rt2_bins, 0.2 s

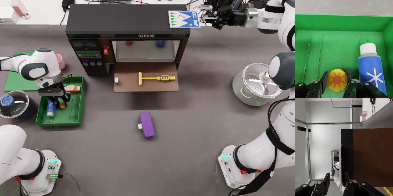R 649 -349 402, -1 100 0, 0 0 -100, 32. L 333 475 31, -49 3 -87, -2 100 5, 39. Camera -57 0 1049, 39 -4 -92, -3 -100 3

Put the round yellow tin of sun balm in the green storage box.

0 128 128 128 128 128 128 162 127 127 128 127 128 127 193
